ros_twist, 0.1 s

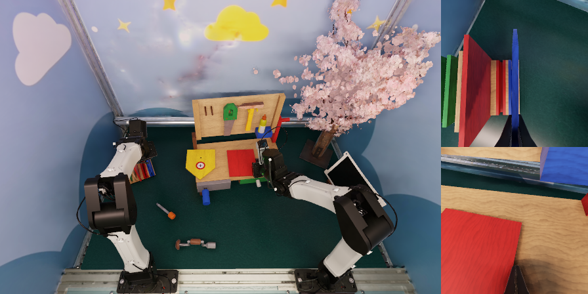R 424 -101 138, 81 22 -54, 26 -97 0, 0. L 453 385 140, 48 21 -85, 40 -92 0, 6. Camera -124 68 897, 63 -1 -77, -1 -100 1

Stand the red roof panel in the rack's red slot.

right_twist: {linear: {x: 0.000, y: 0.000, z: 0.000}, angular: {x: 0.00, y: 0.00, z: 0.00}}
right_gripper: {position: 0.000}
left_twist: {linear: {x: 0.008, y: 0.009, z: 0.019}, angular: {x: 0.00, y: 0.00, z: 0.00}}
left_gripper: {position: 0.000}
